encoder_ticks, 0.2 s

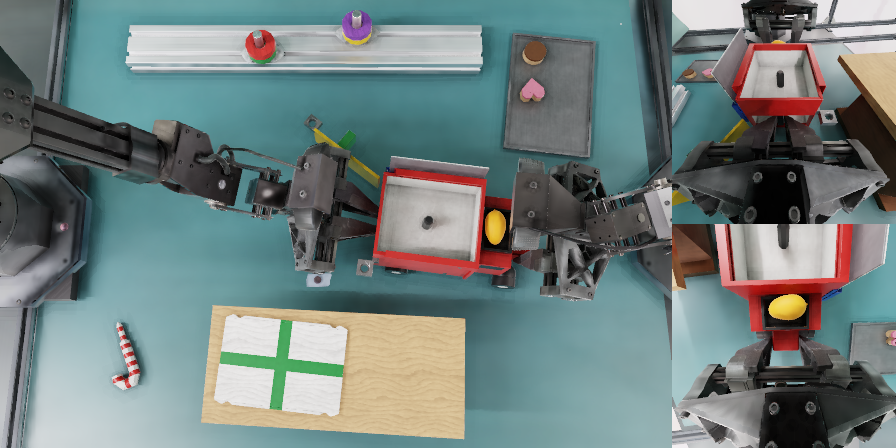R joints 9 -18 63 -13 23 26, -16 -210 49, 5 40 -92, 99 -13 0, 40. L joints 6 23 38 20 -37 -10, 7 -34 52, -11 -90 -42, -99 12 0, 9. Camera -167 -9 796, 23 4 -97, 1 -100 -4
2145,1844,2767,1902,2304,2349,40,2114,2311,2478,2276,1622,1935,9

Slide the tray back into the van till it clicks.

2145,1848,2765,1896,2298,2356,24,2113,2311,2478,2276,1622,1935,24
